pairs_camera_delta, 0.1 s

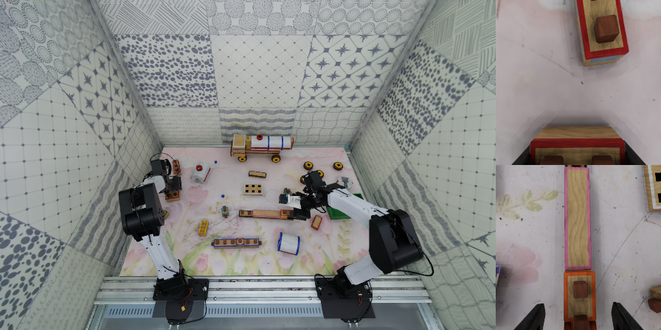R 185 202 887, -52 45 72, 8 -82 57, 55. L -384 107 1028, -10 17 98, 98 -15 13, 63. Camera 894, 0 -63 -78

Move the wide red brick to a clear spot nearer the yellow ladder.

R: grip=+1 | L: position x=-1 y=-16 z=-30 rotation rx=+1.9 ry=-0.1 rz=+0.6 grip=-41
